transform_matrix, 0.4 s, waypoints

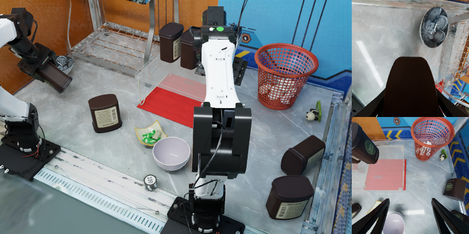R 294 -224 265, 63 -3 -78, -3 -100 2, 83. L 213 388 138, 41 3 -91, 91 -13 40, 66. Camera -437 -434 807, 66 32 -68, 44 -90 0
right matrix: 0.779 -0.031 0.626 0.294 -0.014 -0.999 -0.033 -0.224 0.626 0.017 -0.779 0.265; gripper: 0.083
left matrix: 0.111 0.905 0.410 0.213 0.990 -0.135 0.030 0.388 0.083 0.403 -0.911 0.138; gripper: 0.066

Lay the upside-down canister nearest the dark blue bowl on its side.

right matrix: 0.827 -0.084 0.556 0.237 -0.059 -0.996 -0.063 -0.275 0.559 0.019 -0.829 0.242
left matrix: 0.005 0.910 0.414 0.220 0.990 0.053 -0.128 0.369 -0.138 0.411 -0.901 0.147; gripper: 0.025
